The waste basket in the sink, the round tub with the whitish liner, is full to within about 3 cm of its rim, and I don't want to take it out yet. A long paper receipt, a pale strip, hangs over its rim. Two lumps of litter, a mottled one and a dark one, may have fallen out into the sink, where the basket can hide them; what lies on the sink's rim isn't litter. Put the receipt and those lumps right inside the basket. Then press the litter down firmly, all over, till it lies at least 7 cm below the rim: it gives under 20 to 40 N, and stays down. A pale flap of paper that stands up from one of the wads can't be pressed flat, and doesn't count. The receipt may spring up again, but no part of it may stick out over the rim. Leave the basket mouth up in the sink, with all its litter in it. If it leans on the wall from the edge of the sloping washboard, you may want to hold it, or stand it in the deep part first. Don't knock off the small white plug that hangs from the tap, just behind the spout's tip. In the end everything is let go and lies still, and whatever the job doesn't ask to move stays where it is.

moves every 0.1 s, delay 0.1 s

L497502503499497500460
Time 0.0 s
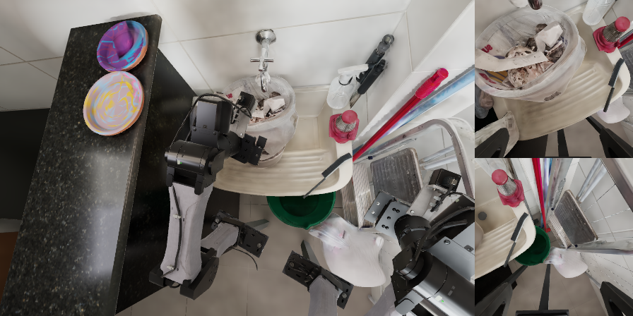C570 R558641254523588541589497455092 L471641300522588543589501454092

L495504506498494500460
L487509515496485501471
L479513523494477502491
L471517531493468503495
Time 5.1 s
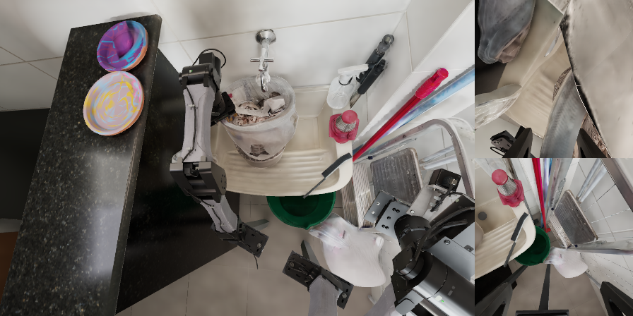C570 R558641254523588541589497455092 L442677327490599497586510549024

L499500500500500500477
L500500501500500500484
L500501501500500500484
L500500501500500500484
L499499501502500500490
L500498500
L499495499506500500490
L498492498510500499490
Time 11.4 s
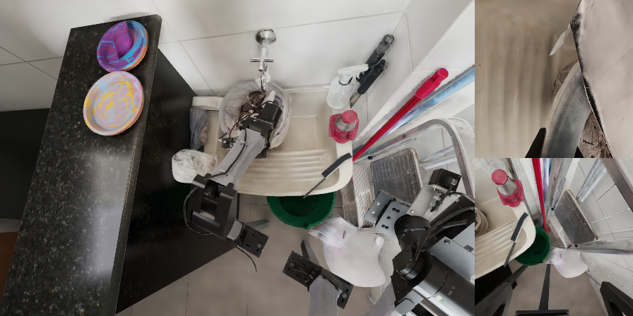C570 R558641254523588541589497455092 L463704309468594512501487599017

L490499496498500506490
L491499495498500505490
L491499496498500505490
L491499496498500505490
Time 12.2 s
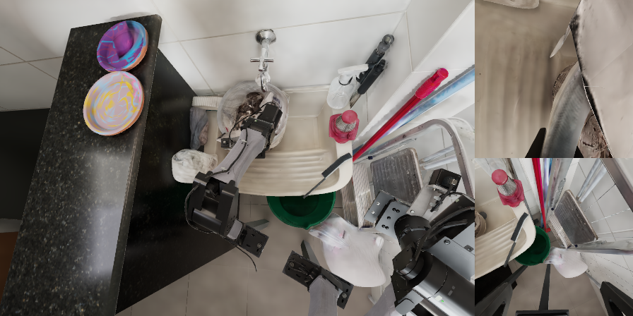C570 R558641254523588541589497455092 L461704309464592513502487599017

L498501497
L498501497
L498500497
L498501497
L498500497
L498500497
L498500497
L499500497
L499500497
L499500497
L499500497499500500530
L499500497499500500530
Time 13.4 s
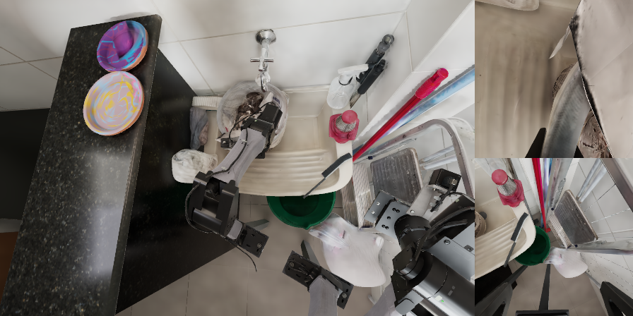C570 R558641254523588541589497455092 L460704309462592513502487599022

L502500497498500498524
L510502496497502495500
L513500496498502492500
L514498496499502491500
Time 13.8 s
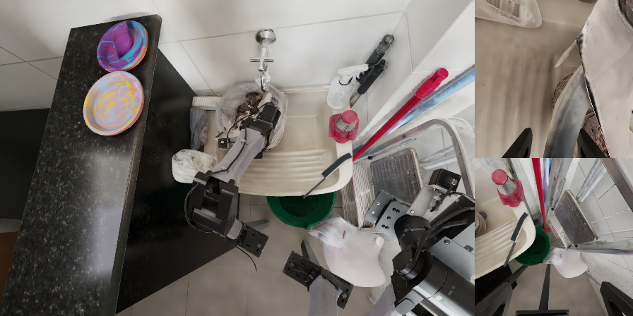C570 R558641254523588541589497455092 L458703309458590512501487599045

L516488495500502488500
L517477493501502485500
L516464492504508482500
L514453493506514481500
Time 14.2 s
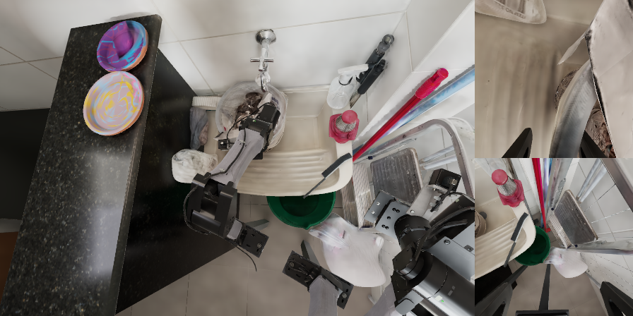C570 R558641254523588541589497455092 L459700307463592513500486599045

L505459495507527487500
L498472495506539495500
L492484496506548501500
L492489502508553503500
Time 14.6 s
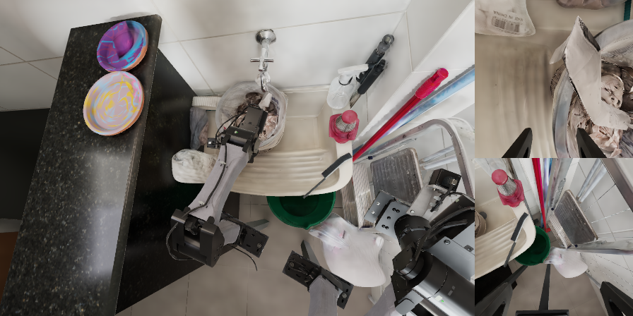C570 R558641254523588541589497455092 L454689303471593524523482596045

L494486511511556503500
L497484517514558503500
L499484520516559504500
L500485522517561505500
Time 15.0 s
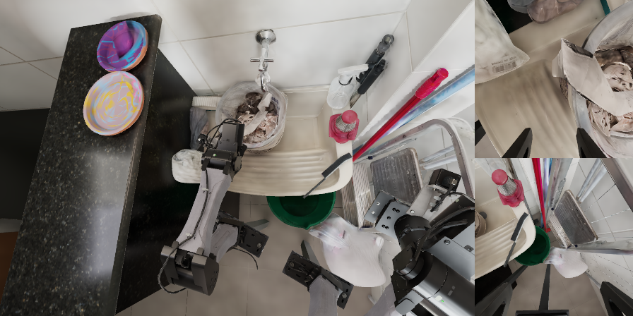C570 R558641254523588541589497455092 L445688301480591537563483576045

L502486525518562506500
L503485528520564507500
L505485529522565508500
L505483530524566508500
